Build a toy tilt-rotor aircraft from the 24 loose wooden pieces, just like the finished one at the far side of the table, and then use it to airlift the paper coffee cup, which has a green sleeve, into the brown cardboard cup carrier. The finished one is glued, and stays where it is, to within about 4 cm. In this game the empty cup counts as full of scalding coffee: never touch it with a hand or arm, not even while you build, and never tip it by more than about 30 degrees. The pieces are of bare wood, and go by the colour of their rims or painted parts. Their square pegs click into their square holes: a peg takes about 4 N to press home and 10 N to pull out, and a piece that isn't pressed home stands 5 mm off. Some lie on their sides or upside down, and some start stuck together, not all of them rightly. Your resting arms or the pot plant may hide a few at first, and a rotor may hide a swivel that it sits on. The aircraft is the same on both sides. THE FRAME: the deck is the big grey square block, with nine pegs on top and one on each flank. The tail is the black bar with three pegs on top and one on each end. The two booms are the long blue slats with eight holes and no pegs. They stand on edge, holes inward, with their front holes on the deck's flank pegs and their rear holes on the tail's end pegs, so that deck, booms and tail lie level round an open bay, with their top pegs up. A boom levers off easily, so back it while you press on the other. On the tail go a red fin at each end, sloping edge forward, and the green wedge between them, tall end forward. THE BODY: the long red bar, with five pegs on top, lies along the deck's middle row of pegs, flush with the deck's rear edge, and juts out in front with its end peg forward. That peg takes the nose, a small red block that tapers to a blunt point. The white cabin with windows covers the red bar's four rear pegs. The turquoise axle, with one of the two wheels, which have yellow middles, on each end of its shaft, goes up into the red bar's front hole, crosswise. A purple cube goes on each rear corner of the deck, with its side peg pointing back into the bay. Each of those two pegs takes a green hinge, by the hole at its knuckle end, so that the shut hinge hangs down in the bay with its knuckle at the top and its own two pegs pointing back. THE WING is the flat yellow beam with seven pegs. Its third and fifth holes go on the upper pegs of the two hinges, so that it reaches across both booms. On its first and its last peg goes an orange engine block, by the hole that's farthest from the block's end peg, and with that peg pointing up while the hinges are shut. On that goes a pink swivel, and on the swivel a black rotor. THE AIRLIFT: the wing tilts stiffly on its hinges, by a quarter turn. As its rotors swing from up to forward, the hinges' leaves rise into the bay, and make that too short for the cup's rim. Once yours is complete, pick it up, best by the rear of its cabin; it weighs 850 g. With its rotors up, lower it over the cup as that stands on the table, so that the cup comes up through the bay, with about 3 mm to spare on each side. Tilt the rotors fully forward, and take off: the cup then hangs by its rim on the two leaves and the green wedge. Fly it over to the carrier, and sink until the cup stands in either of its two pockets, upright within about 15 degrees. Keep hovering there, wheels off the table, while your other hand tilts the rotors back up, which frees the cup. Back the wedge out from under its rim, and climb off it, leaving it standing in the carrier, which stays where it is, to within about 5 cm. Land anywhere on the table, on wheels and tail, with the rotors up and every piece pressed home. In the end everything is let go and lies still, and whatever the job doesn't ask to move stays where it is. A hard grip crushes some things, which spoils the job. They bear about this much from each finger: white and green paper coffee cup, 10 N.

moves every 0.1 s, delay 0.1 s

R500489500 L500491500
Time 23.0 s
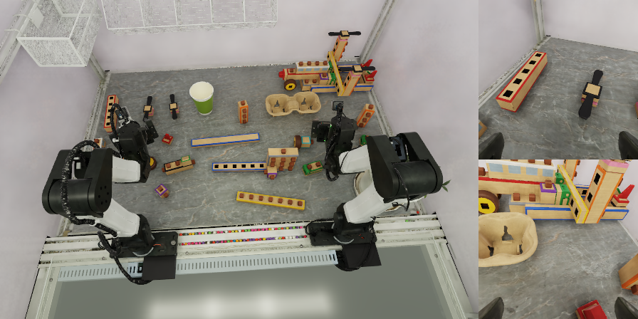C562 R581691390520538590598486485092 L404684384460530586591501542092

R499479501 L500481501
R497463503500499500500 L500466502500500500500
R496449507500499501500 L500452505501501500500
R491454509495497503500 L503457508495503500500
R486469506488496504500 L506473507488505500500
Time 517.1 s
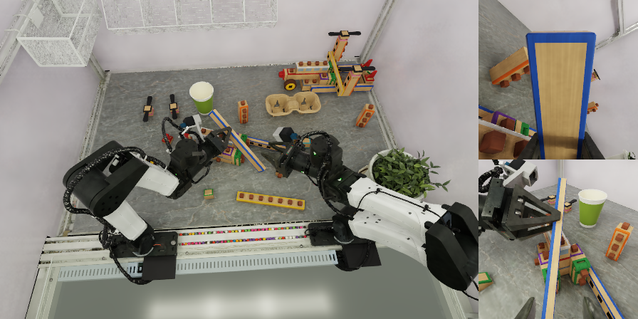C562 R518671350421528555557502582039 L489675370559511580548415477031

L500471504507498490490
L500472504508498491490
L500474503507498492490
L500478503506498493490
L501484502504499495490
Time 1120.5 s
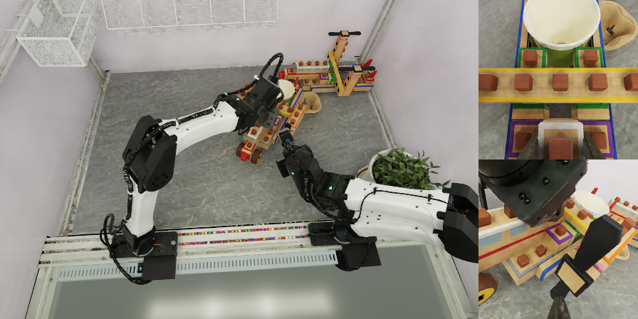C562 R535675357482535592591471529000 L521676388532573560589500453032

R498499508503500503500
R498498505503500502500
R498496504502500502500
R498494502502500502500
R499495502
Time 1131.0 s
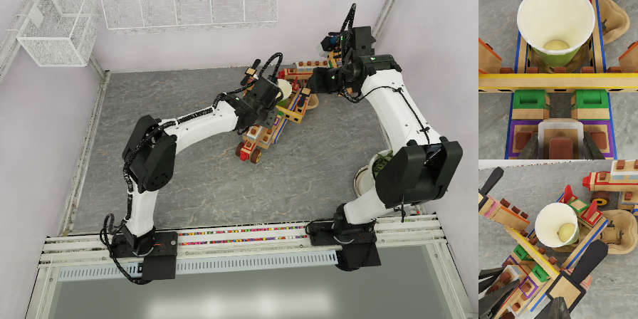C562 R554650392463576554593530522000 L521676388532574560589500454032

R527491485497506494500
R531496485496507493500
R531501484494507492500
R533503484494508491500
R528502486494507492500
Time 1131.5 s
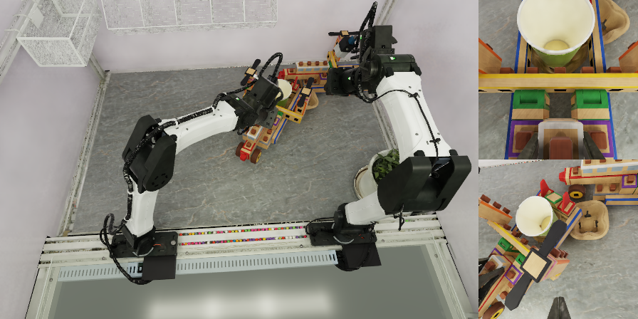C562 R567648386473580554596524512000 L521676388532574560589500454032

R522500487495506493500
R519499488496505494500
R517498489496504494500
R515498490497504495500
R513498491497503495500
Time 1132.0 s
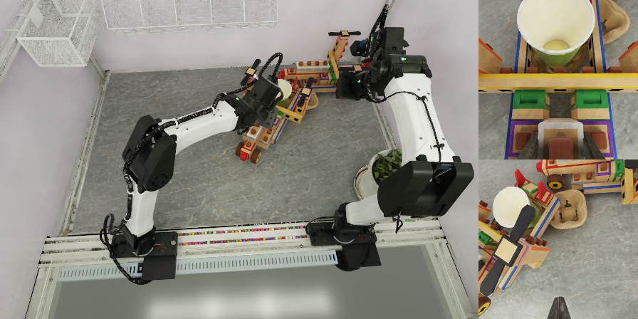C562 R572649383479582553598520507000 L521676388532574560589500454032

R512498492497503496500
R512499492497504496500
R512499492497504496500
R509498494497503496500
R507498495498502497500
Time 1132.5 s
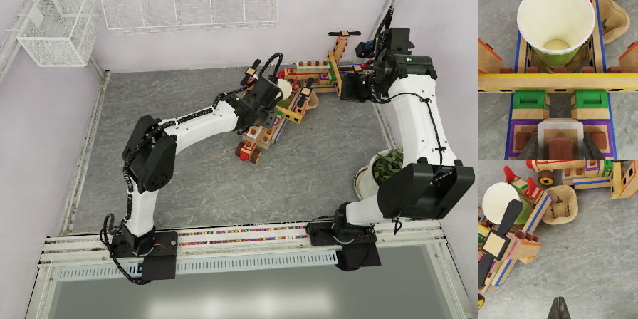C562 R575649381483584552598518504000 L521677388531574560589500454032

R505499497498502497500
R505499497498502497500
R504499498498502498500
R504498498
R503498499
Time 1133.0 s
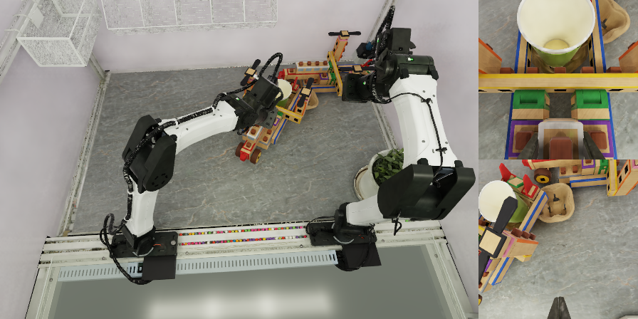C562 R576648381485584551599516503000 L521677388531574560589500454032

R502500499
R501503499
R500503500
R500502501
R500502501
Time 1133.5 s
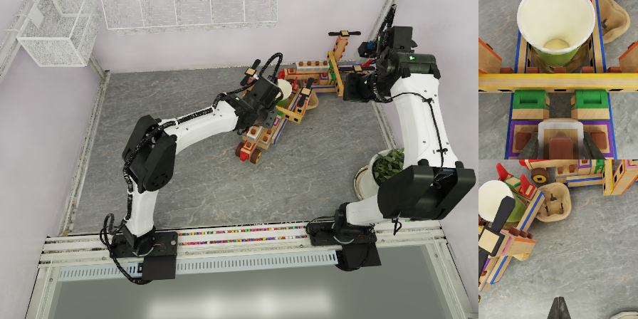C562 R577648380486585551599515502000 L521677388531574560589500454032

R500502501
R500502501
R500502501
R500502501
R499502501
R500501501
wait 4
L500499502
L500499504500500499490
L500499504
L501498504
L501498504
L501498504
L500498504
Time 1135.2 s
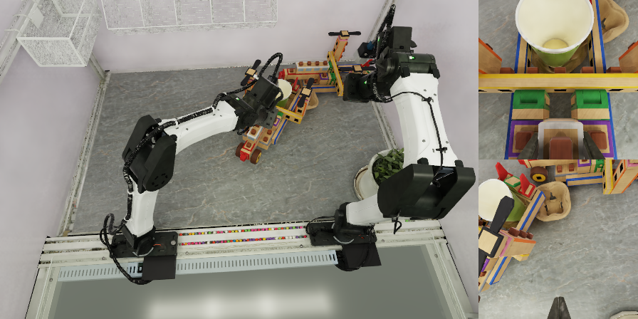C562 R577648380486585550599515502000 L521677388532574559588499453032

L500498505
L500498504
L501498504
L502498503
L503498502
L503498502
